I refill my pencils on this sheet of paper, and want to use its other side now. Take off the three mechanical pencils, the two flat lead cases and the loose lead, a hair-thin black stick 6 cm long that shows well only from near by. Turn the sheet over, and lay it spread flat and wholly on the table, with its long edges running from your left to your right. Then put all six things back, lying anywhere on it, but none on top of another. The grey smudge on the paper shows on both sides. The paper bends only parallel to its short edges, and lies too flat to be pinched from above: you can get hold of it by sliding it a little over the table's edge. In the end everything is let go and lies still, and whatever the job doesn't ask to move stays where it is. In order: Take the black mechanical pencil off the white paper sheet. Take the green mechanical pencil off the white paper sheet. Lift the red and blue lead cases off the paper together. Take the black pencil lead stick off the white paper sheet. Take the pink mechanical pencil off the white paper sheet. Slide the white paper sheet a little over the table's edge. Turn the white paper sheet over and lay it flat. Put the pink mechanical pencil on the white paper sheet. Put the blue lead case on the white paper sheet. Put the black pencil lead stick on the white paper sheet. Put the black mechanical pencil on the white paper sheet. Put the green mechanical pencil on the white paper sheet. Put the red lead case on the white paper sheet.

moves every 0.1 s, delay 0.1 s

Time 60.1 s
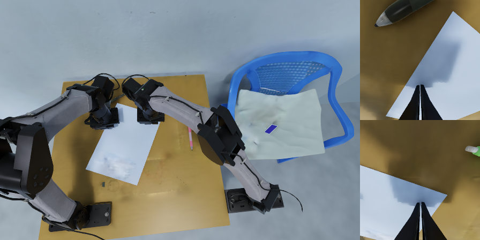C569 R478683318492600502600508505005 L437684311500600496597501522003

R513502506501498496500
R513502506501498496500
R512502506502498497500
R512502506502498497500
R512502506502498496500 L500498502
R513502506501498496500 L500498502
R513502506501498496500 L500498501
R513502506501498496500 L500499501
R512502506502498497500 L500492501
R512502506502498497500 L500490502
R512502506501498496500 L500489502
R513502506501498496500 L500488502
R513502506501498496500 L500487503
R512502506502498497500 L500485503
R512502506502498497500 L500485503
R512502506501498496500 L500484503
R513502506501498496500 L500484503
R513502506501499496500 L500483503
R512502507502499497500 L500482503
R512502506502498497500 L500481503
R512502506501498496500 L500481503
R513502506501499496500 L500480503
R513502506501499496500 L500480503
R512502506502499496500 L500480503
R512502506502498497500 L500480503
R512502506502499497500 L500480503
R513502506501499496500 L501481502
R513502506501499496500 L500485500
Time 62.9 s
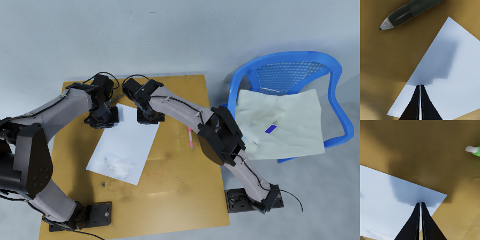C569 R478683318492600502600508505005 L437682312500600497597501522003

R513502506501499496500 L500491499
R512502506501498496500 L500498498
R512502506501498496500
R512502507502499497500 L500502500
R512502507502499497500 L500503500
